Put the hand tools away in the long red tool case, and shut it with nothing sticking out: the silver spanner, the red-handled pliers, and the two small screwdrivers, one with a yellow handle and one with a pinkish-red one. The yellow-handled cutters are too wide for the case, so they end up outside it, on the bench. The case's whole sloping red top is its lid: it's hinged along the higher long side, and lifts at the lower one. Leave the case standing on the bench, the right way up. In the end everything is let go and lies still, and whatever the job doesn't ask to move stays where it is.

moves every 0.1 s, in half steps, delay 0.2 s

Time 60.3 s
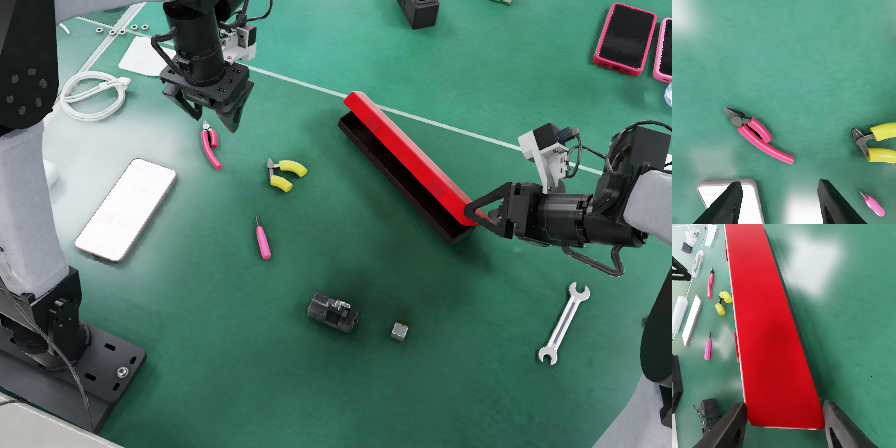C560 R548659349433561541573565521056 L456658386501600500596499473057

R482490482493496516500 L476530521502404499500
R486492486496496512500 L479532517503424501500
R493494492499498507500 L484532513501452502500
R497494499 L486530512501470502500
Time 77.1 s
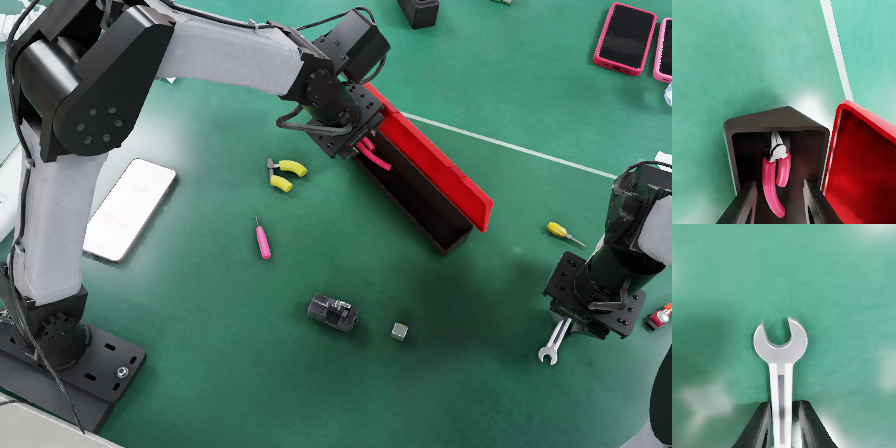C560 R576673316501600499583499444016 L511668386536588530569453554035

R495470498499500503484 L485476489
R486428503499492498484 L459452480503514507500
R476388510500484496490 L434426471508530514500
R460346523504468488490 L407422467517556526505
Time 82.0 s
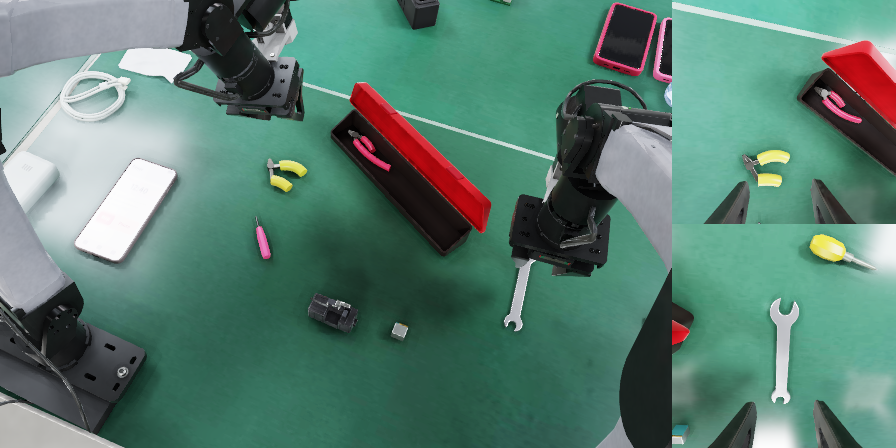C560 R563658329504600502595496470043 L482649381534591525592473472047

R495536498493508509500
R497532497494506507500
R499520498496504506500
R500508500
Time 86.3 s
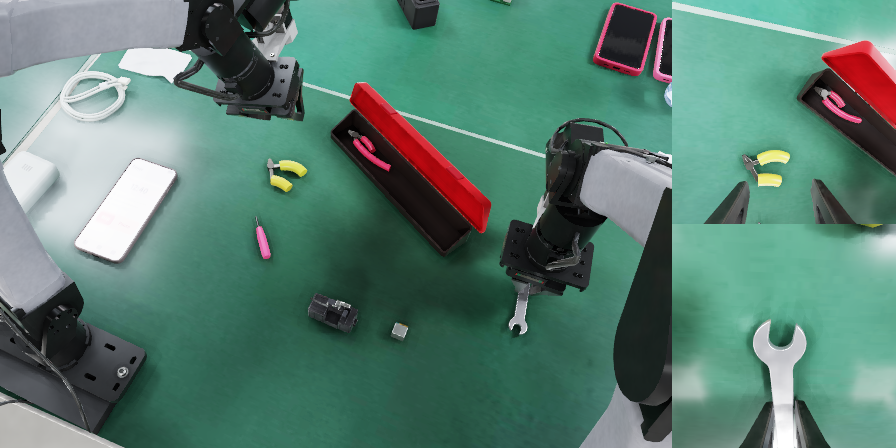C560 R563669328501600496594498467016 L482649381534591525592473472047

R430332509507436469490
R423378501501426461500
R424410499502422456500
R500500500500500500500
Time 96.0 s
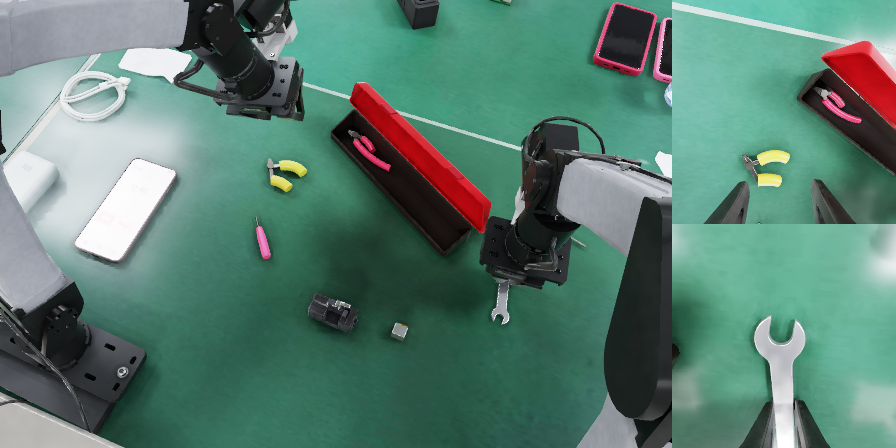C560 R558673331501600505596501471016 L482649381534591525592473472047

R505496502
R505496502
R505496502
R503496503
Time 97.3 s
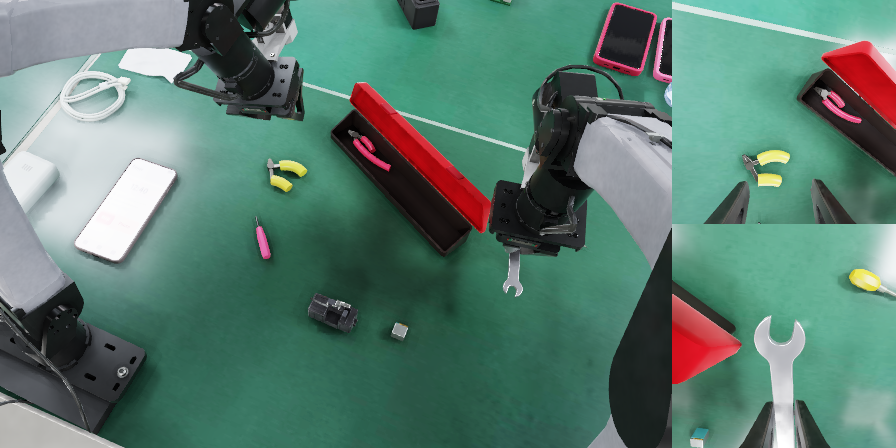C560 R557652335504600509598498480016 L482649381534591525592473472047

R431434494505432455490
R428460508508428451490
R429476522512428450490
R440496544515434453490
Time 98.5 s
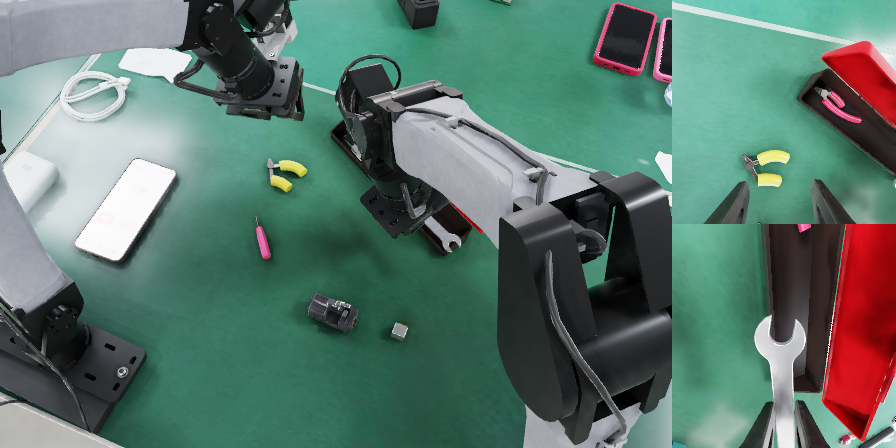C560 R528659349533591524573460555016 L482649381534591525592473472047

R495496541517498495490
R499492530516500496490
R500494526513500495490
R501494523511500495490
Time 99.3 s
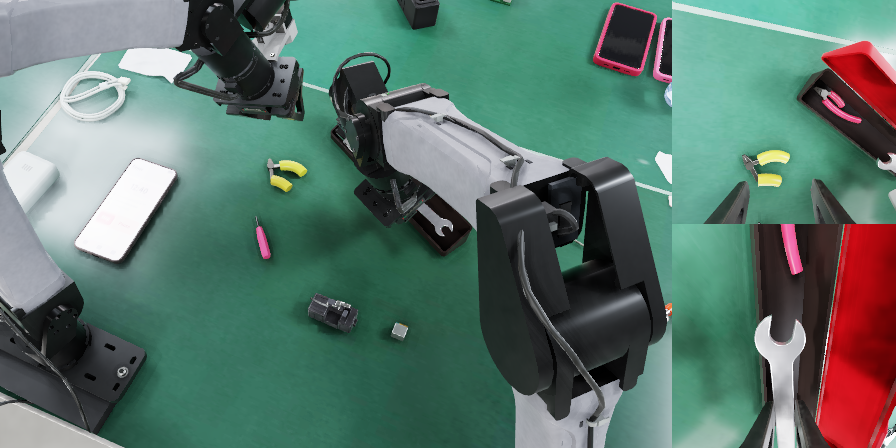C560 R527660354534589530571455554016 L482649381534591525592473472047

hold
hold
hold
R500502496
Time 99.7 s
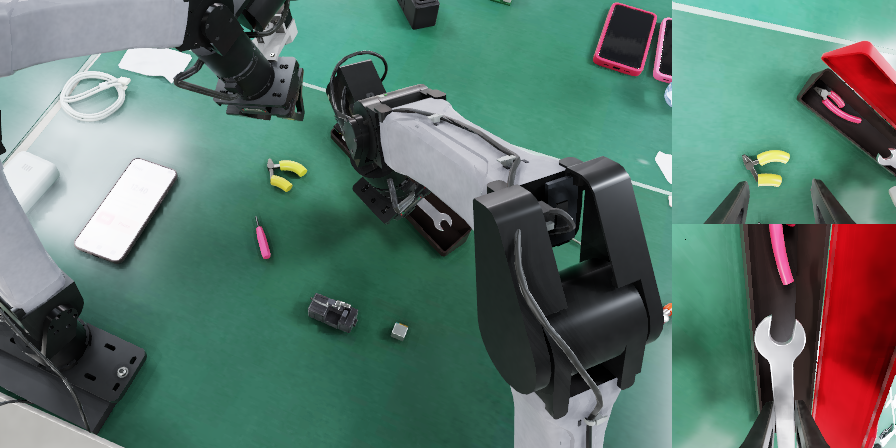C560 R527660356534588532570453553016 L482649381534591525592473472047

R500502496
R500502496
R500502496
R500502496
R500502496
R500502496
R504512500495500504490
R510522503494500507490
R515538509491500510490
R515550511490500513490
R519554514492502512490
R516548513493502509490
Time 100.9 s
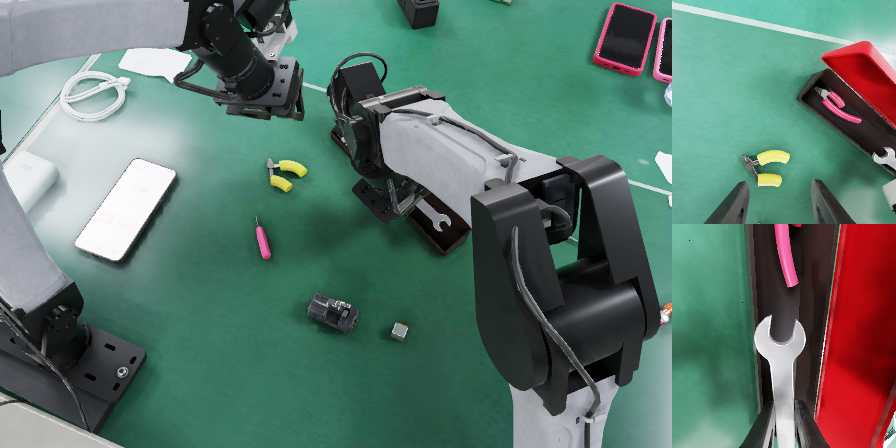C560 R527663356533589531570455555016 L482649381534591525592473472047

R509538511497500508490
R505532507497500508490
R504522505499500507490
R507518501499502507490
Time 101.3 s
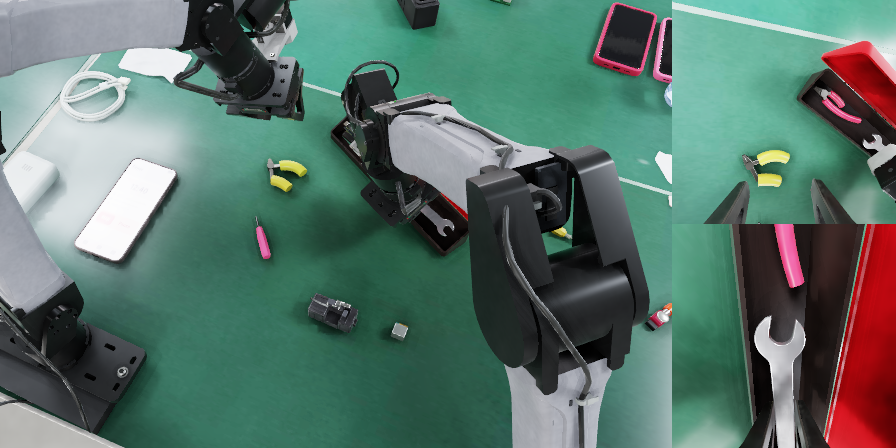C560 R529668358532590529571457556016 L482649381534591525592473472047

R507516497496502506490
R507516497496502506490
R507516495496502506490
R505514496496502506490
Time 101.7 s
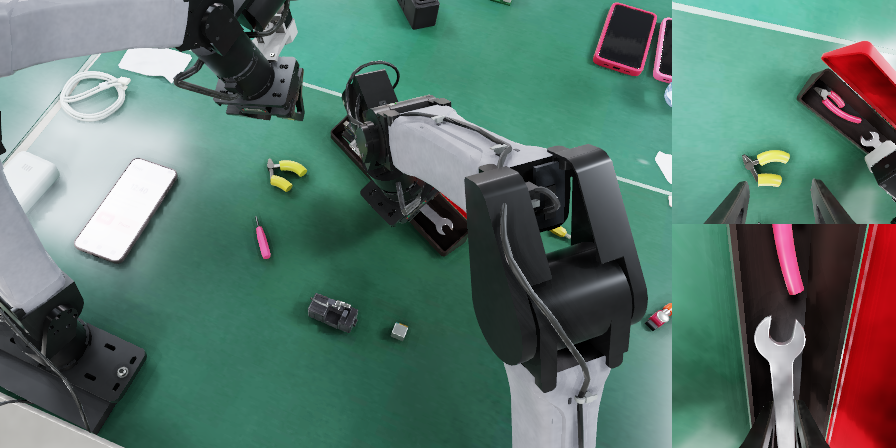C560 R529668359532590530571457556016 L482649381534591525592473472047

R505514496496502506490
R501510497
R499506498
hold
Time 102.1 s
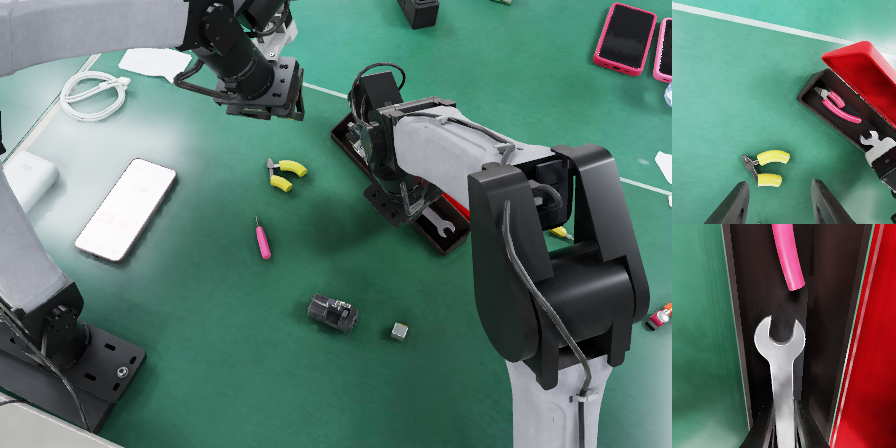C560 R530670359530591528573459555016 L482649381534591525592473472047

hold
hold
hold
R502498499499500498514
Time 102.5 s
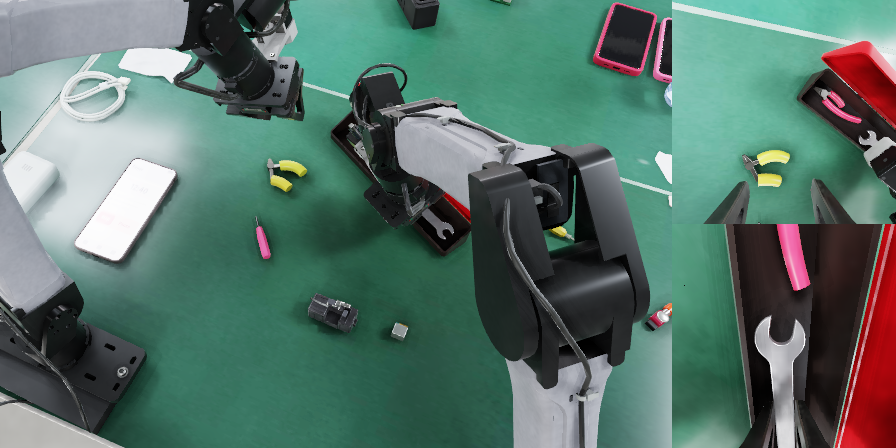C560 R530670358529592528573460556016 L482649381534591525592473472047

hold
R500498500499500498505
R500498500499500498495
R496486495
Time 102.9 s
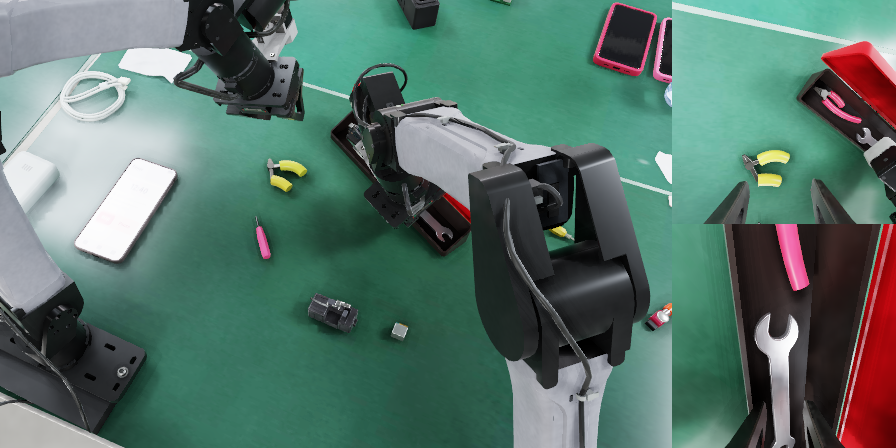C560 R530670358529592528573460555027 L482649381534591525592473472047

R493474492
R485446485
R480416478500498500500
R482374466500496504500
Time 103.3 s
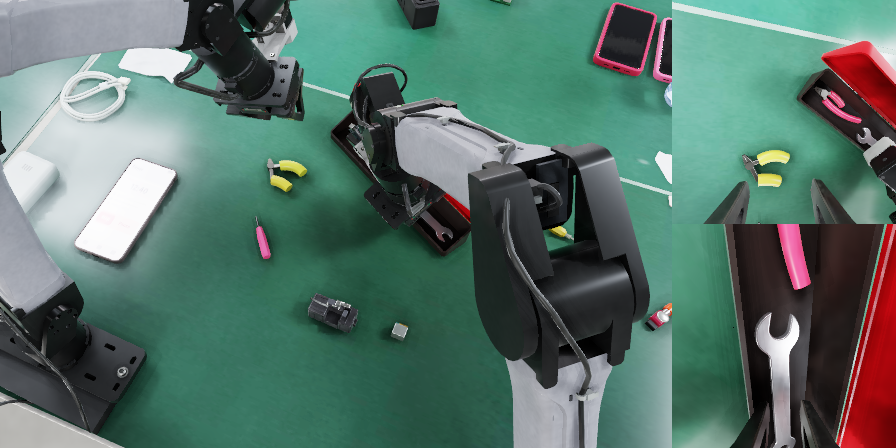C560 R530671358529592526573461556024 L482649381534591525592473472047

R484336455500494506500
R502312447496492512506
R519310440493490516506
R563348442483484518509
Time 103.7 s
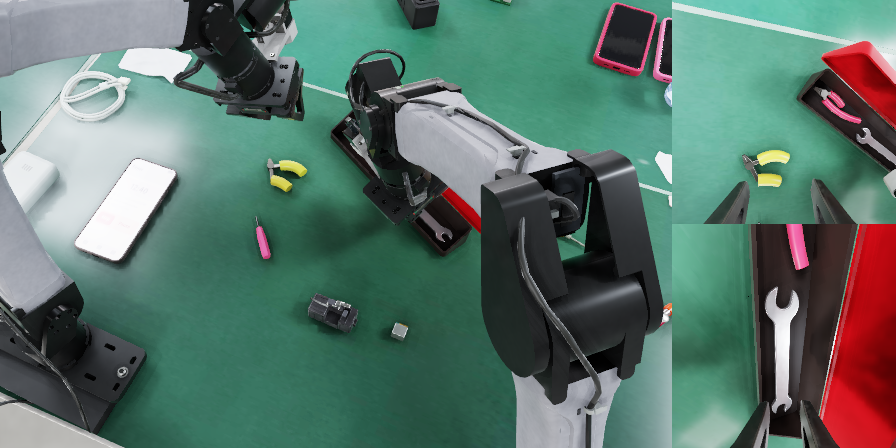C560 R529656354528593525572463559026 L482649381534591525592473472047

R603386445474480517506
R636432462470480517508
R638458472471476518505
R622490481474470521506
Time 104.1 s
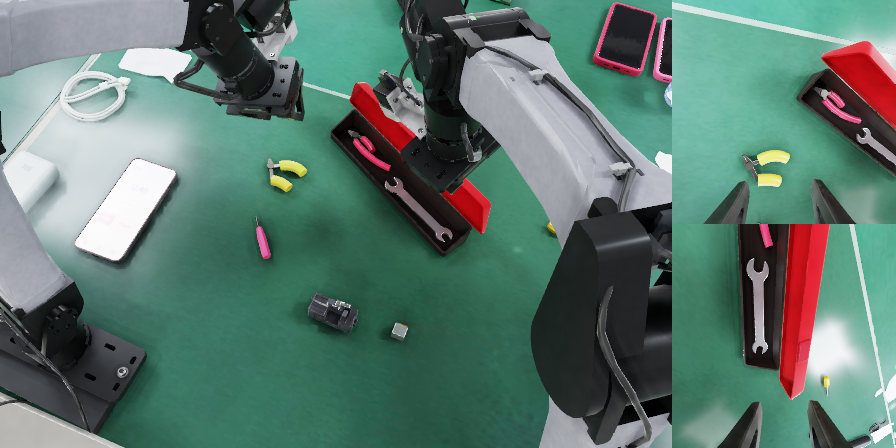C560 R544639350520596518572473564037 L482649381534591525592473472047

R609522488474468521500
R592566493473468519500
R578588496478470520500
R565596500483472518500
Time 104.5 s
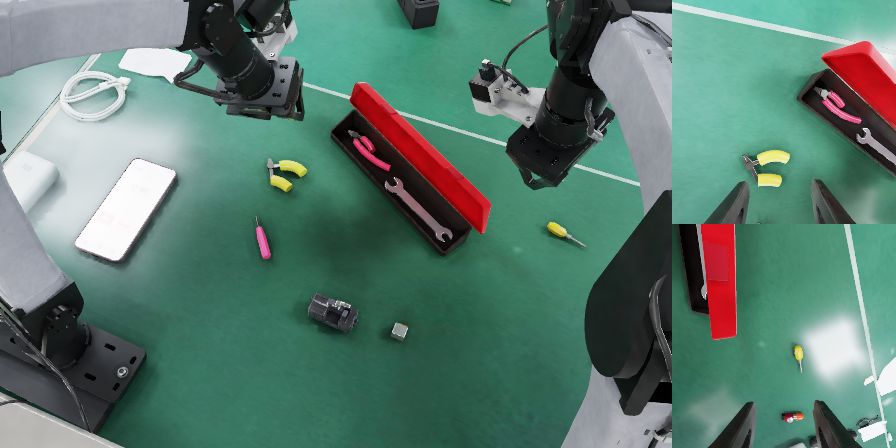C560 R567641350512599508569486571042 L482649381534591525592473472047

R558598509492476516500
R539582510495480513500
R523564510498484512500
R506532509501488508500
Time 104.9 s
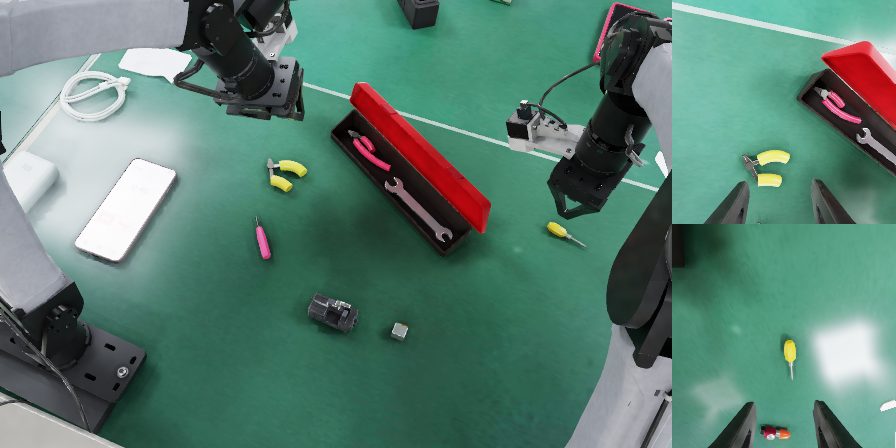C560 R580657349505600499563498577042 L482649381534591525592473472047

R493510505503492507500
R490500502501494508500
R488500498500496506500
R490500496499498507500
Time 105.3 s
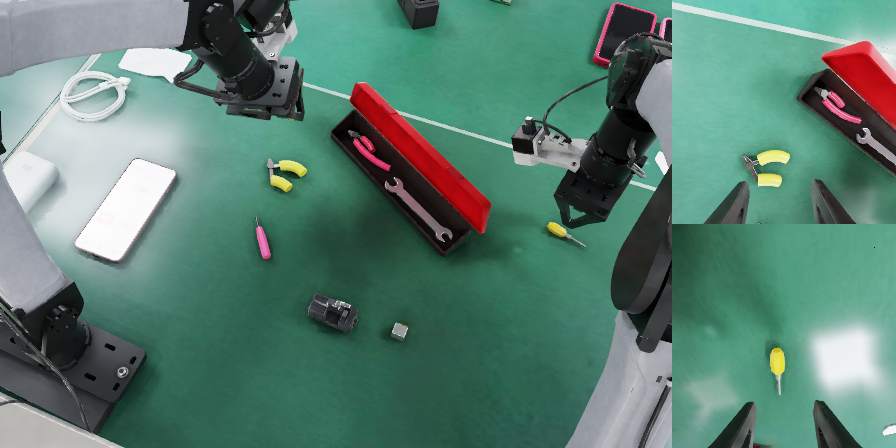C560 R582661351504600500560498580042 L482649381534591525592473472047

R490500496499500507500
R491500495
R494500496
R496500495
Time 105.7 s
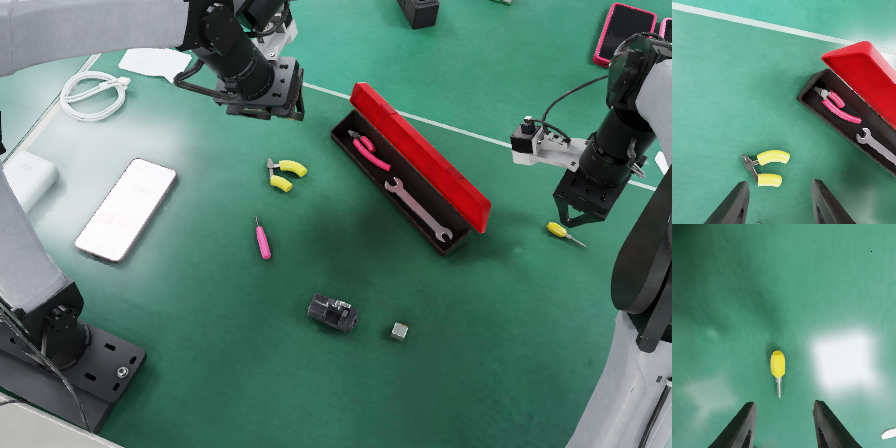C560 R581661351502600500559499581042 L482649381534591525592473472047

R498500494
R500500494
R500500494
R500500494
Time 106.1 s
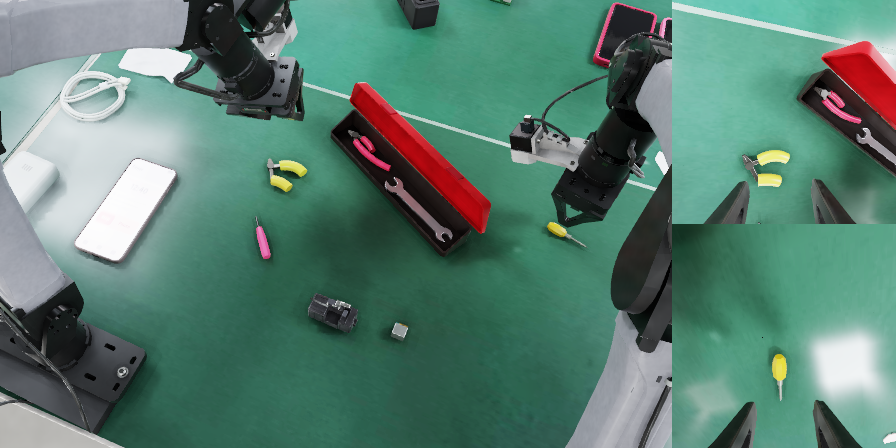C560 R581661351501600500559499581042 L482649381534591525592473472047

hold
hold
hold
hold
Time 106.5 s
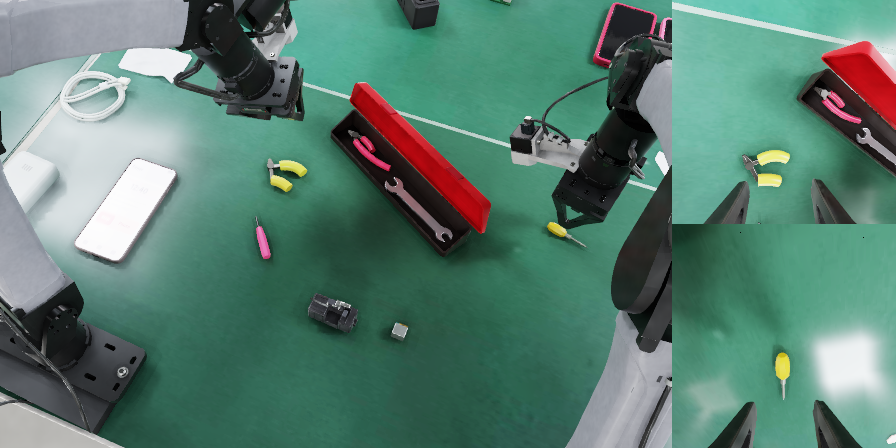C560 R581661350501600499559500580042 L482649381534591525592473472047

hold
L494508481495492504500
L492516458488484507500
L479528422478466515500
L470542385468454522500
L461548362462444528495
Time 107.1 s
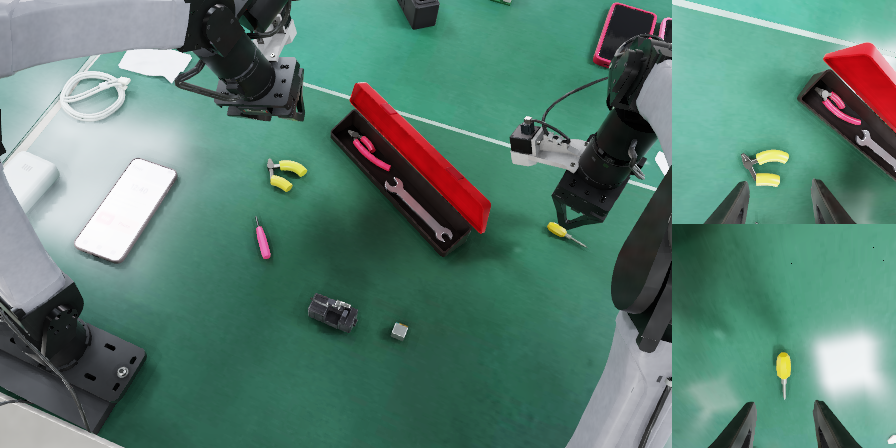C560 R580661350501600499559500580042 L483650378532592525594473478047

L452550360461438531495
L447550364462434533500
L442550368462434533500
L444540393467444531500
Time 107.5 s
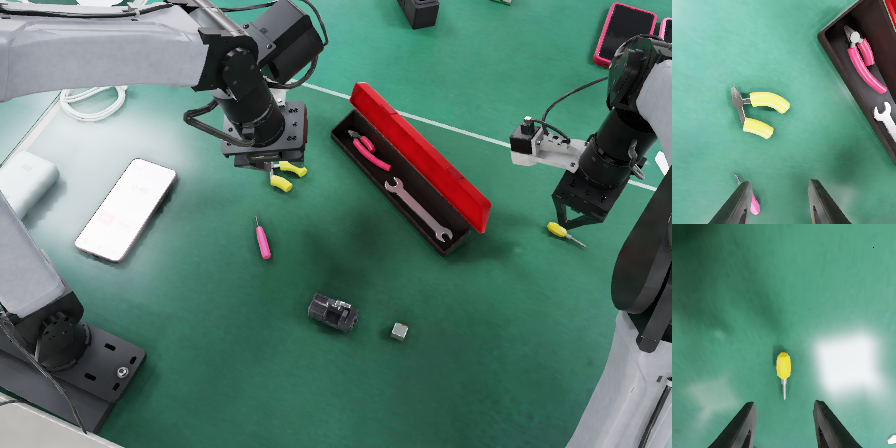C560 R580661350501600499559500580042 L482656359518597514598481503043

L449532417474454526500
L457520446482468520500
L463516461487480516500
L466512471491488515500
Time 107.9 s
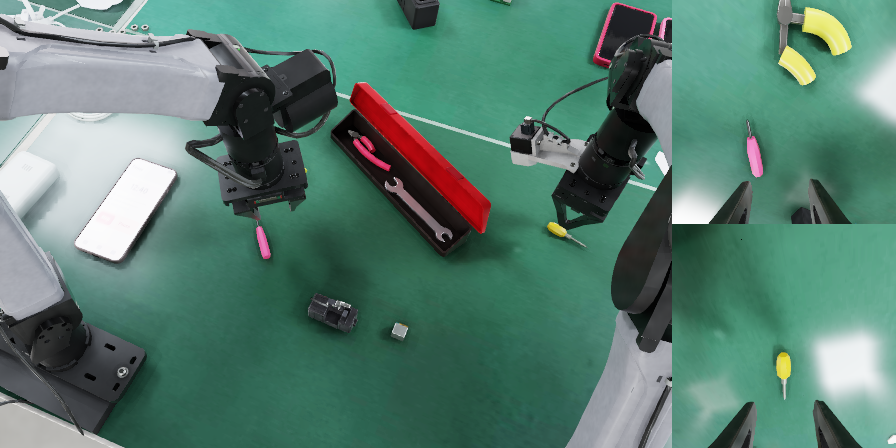C560 R580661350501600499559500580042 L479660347508600506596491526043

L467510472491494515500
L467510472491496515500
L467510472491498515500
L471508477492498512500
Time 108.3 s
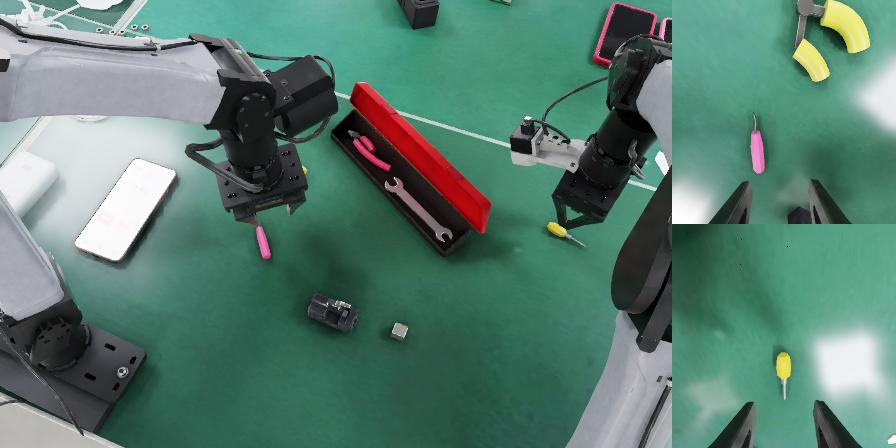C560 R580661350501600499559500580042 L479660347507600505595492530043

L481504484495500509500
L489500494
L497500497
hold
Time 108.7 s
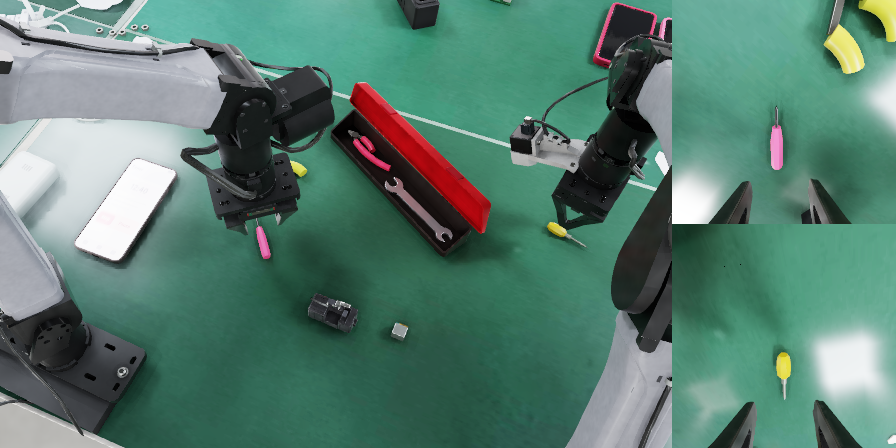C560 R580661350501600499559500580042 L475661344501600501595498531043

hold
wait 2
L510512509504500494500
L521526513507500491500
L523546514508502488500
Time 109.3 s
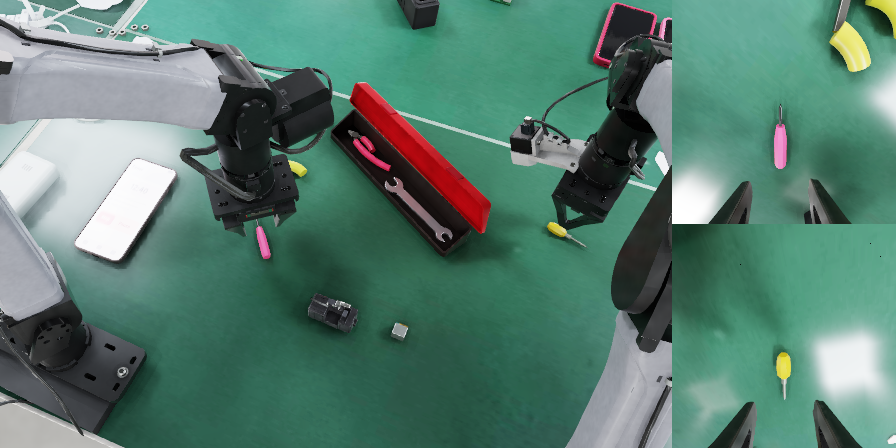C560 R580661350501600499559500580042 L475662343501600501595499531043

L529558518508502488500
L526556517507502491500
L526554515506502493500
L515542509503502497500
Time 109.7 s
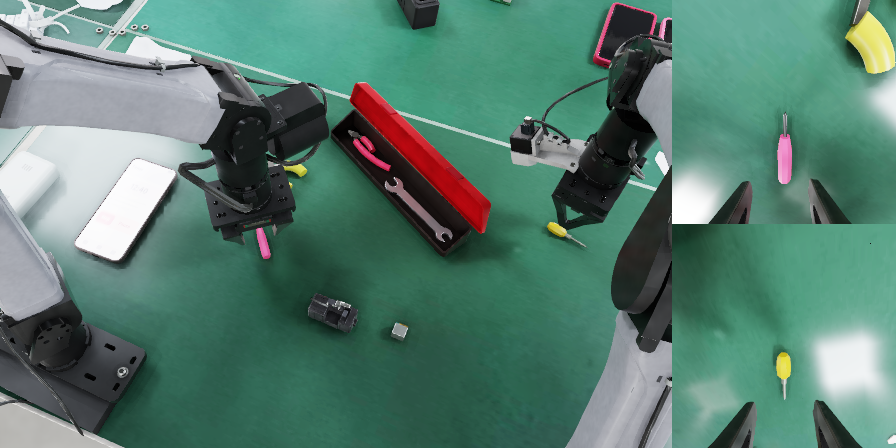C560 R580661350501600499559500580042 L474668343502600502595497531043

L503534503499500503500
L504524505
L507520506
L507516508
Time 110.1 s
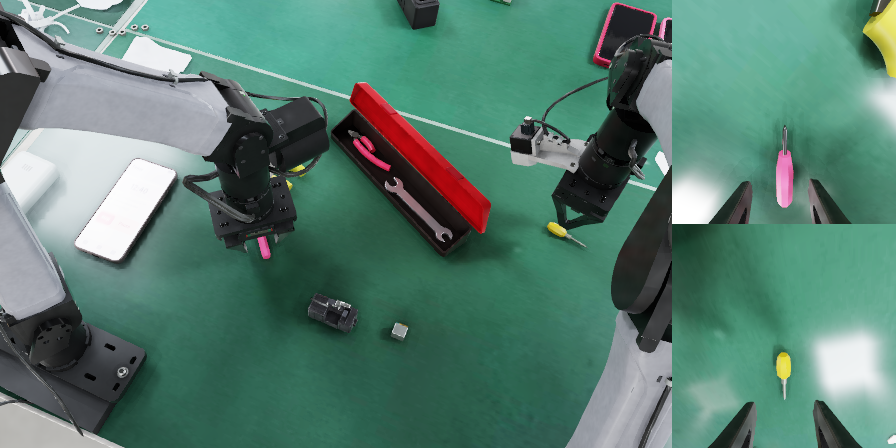C560 R580661350501600499559500580042 L474672342502600501595498530043

L507514508
L507514508
L509512507
L509506507
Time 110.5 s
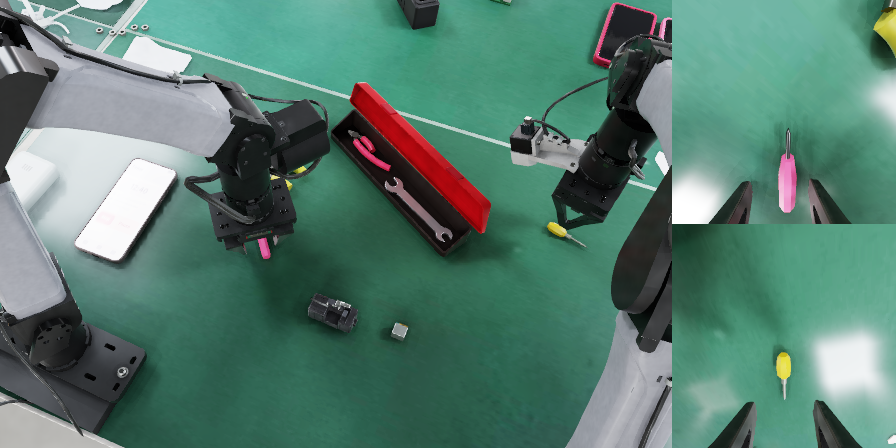C560 R580661350501600499559500580042 L474673342500600500595500530043

L509504507
L507504508
L507504506
L507504506
L507504506
L507504506
L507504506
L507504506
L507504506
L507504506
L507504506
L507504506
L507504506501500497480
L507504506501500497480
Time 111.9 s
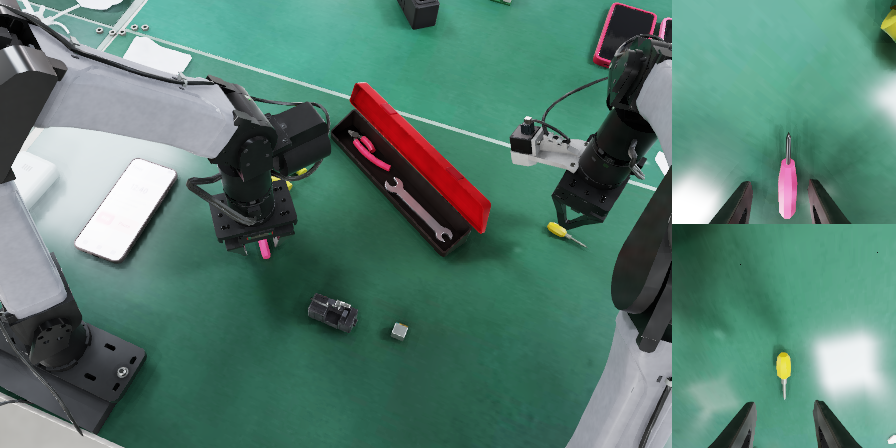C560 R580661350501600499559500580042 L474673342500600500595500530043

L502502504502500499476
L496502502501500502486
L496502500499500503483
L492502497499500503488
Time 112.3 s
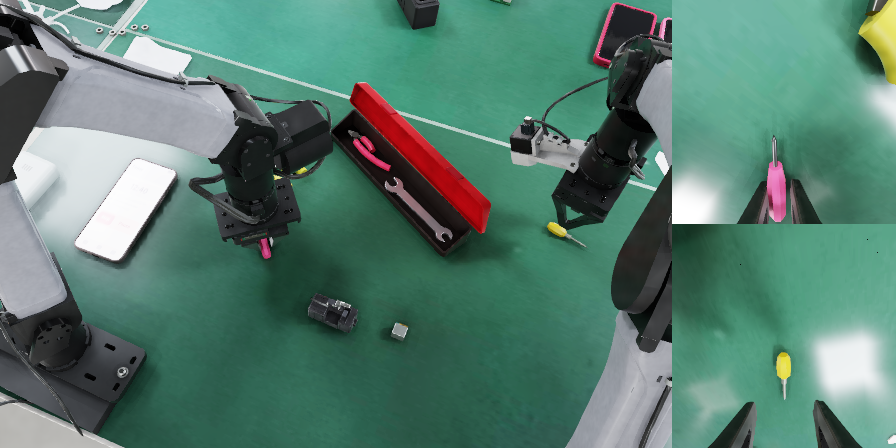C560 R580661350501600499559500580042 L476673343503600502595496530012

L492502497499500503489
L492500497499500503489
L492486497499500503489
L490474497
L505444502500498500490
L520416507503494497490
L562402524508486484490
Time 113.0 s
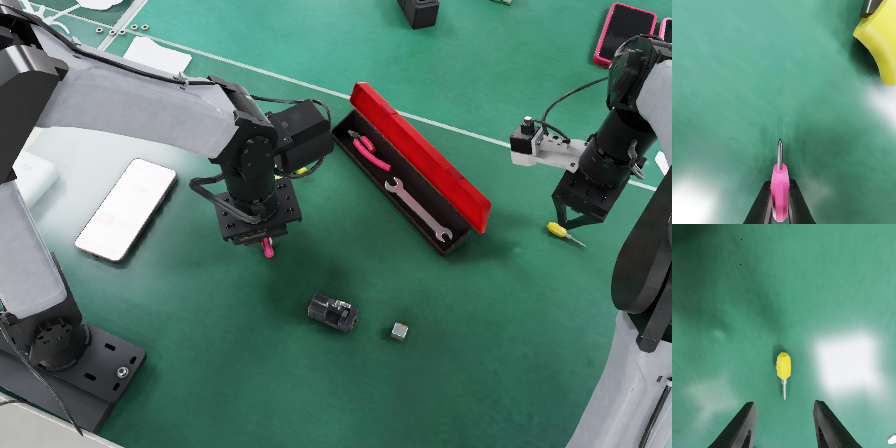C560 R580661350501600499559500580042 L476673343502600501595497530012

L590402535514480475490
L608422538515474468490
L618444540516470465490
L627472546516468465490
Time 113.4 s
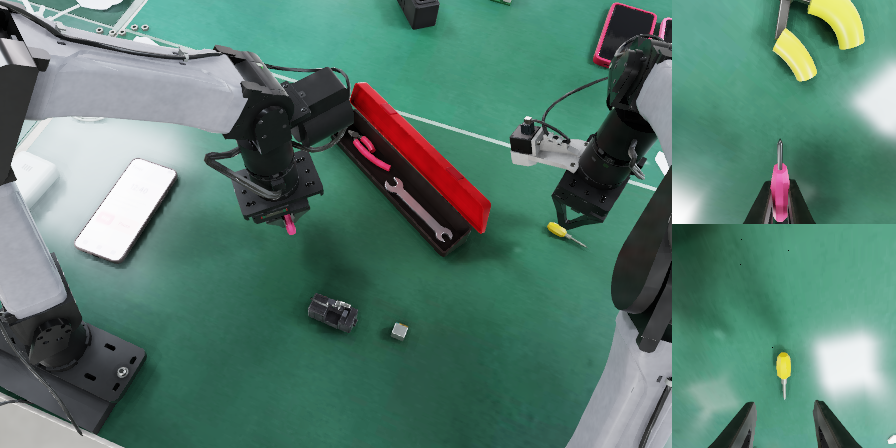C560 R580661350501600499559500580042 L488661349513599508592485536012

L639482554518468460490
L648480561521468457490
L651476564524468453490
L629472556522472459490
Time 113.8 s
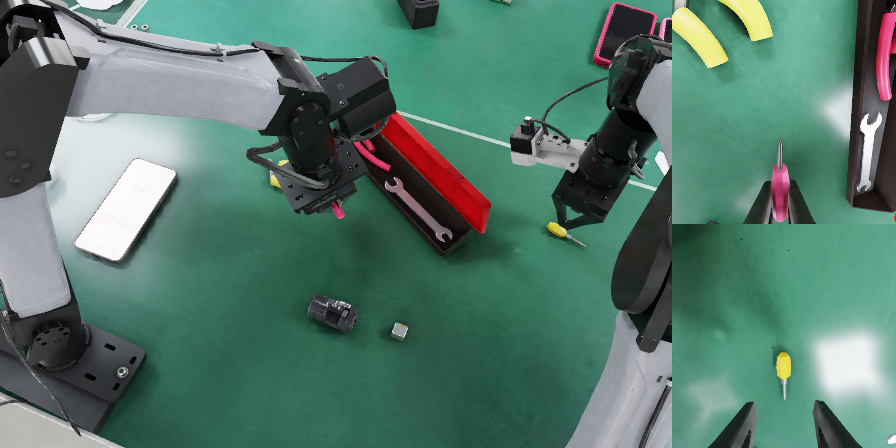C560 R580661350501600499559500580042 L504662354522596516584473548012

L603470546519478462490
L570466534515486472490
L549462525511492478490
L540462518508496484490
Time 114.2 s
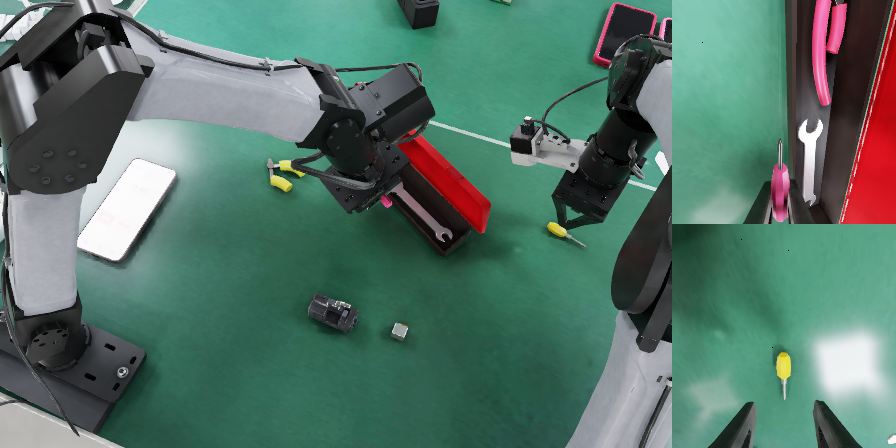C560 R580661350501600499559500580042 L517664359531592526574460554012

L533464512507498484490
L531468511507498486490
L528468510507500486490
L525472509506500489490
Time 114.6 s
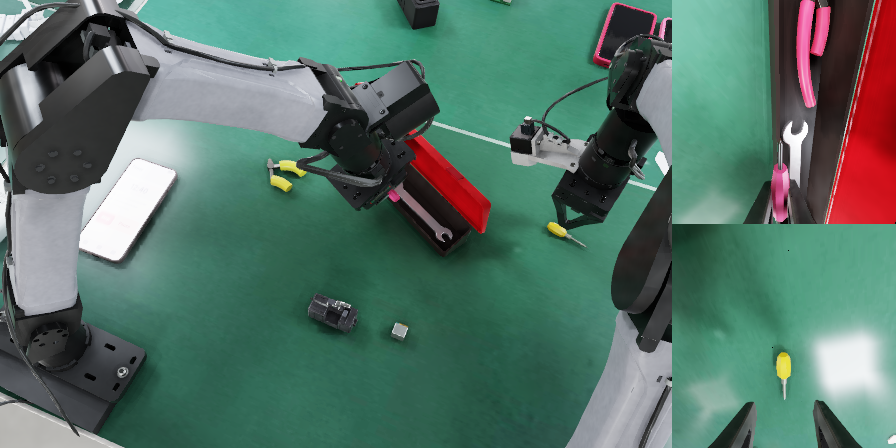C560 R580661350501600499559500580042 L519663361533590528572457555012

L518476508505500491490
L510484504502500495490
L503490501
L500494500
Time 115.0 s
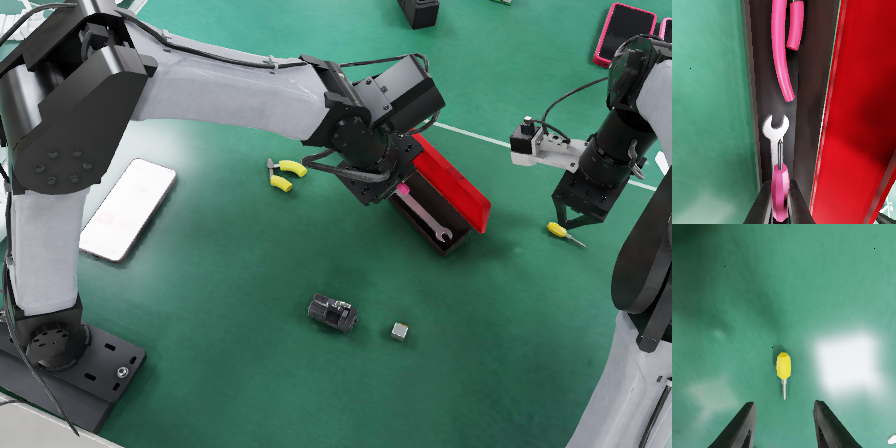C560 R580661350501600499559500580042 L522660362536588530569453554012

L499496498
L499494498
L499496498
L499496498
L499496498
L499496498
L500496500
L499496498
L500496500
R500514504502498499500 L503506503
R501528508504498498500 L509516505
R499548509 L515530509
R500560511506498498500 L521546513
R499558509 L522558517
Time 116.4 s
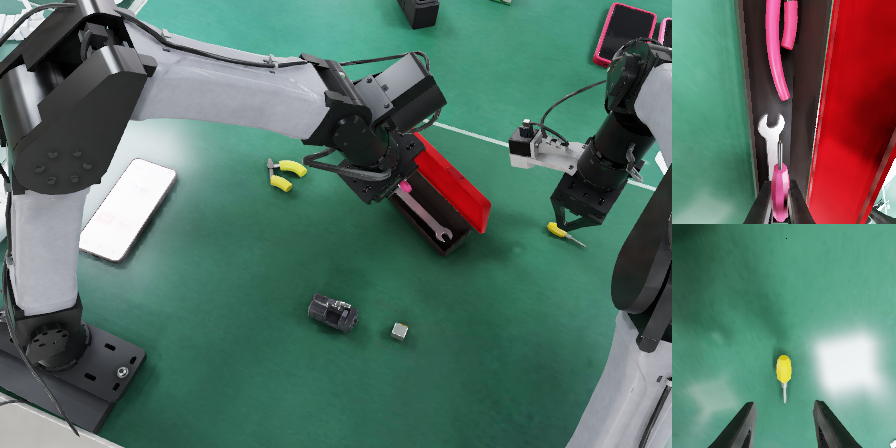C560 R580664350501600499559500580042 L523660362537588530569452554012

R500556506502498499500 L519568516
R502542506 L513560512
R504532505500500500500 L512548513
R503524501 L507536512
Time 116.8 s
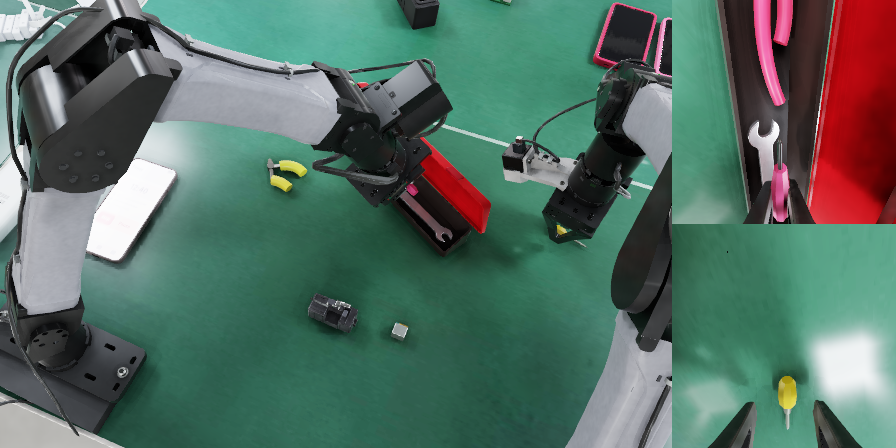C560 R580671350501600500559499580042 L526665364537588530569452554012

R503520501 L506530510
R500518500 L501530508
R499518498 L500532506
R499518498 L498534505
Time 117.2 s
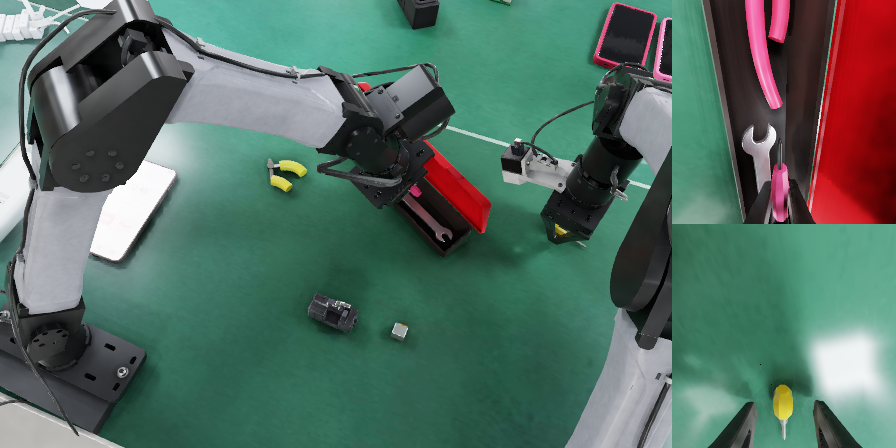C560 R580671350501600501559498580042 L527665364538587531568451554012

R499518498 L498534505
R499516498 L497530503
R499510498 L498518501
L500504500
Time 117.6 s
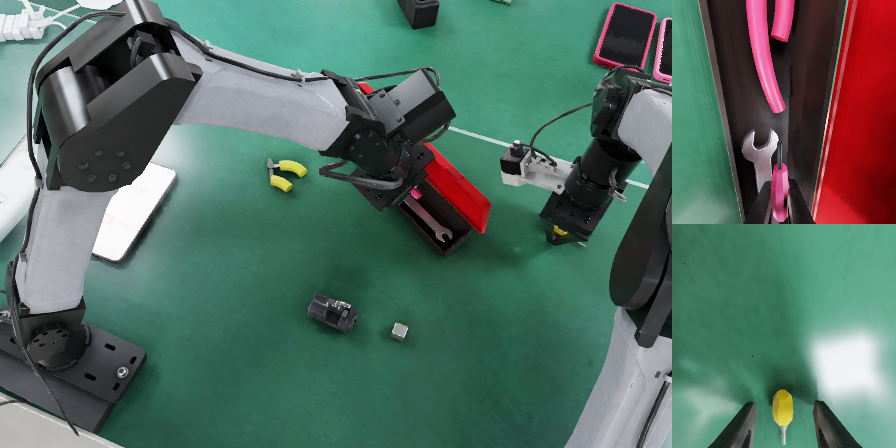C560 R580673350501600500559499580042 L527669364537588530569453554012

hold
hold
hold
R500502500500498500481 L497502499500502500514
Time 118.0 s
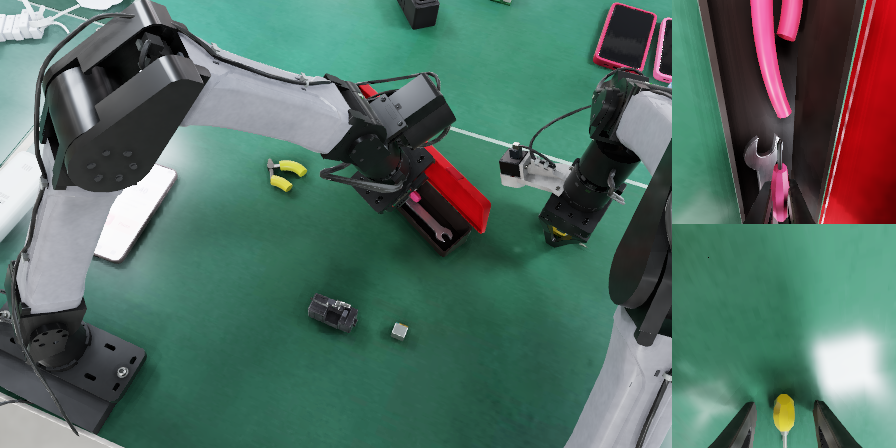C560 R580673350501600500559500580042 L527669364537588530569452554012

R500502500500498500481
R499502498498498501476 L497502499501502502506
R498502496498498501486 L496502500501502502495
R498502494496500502482 L490490496
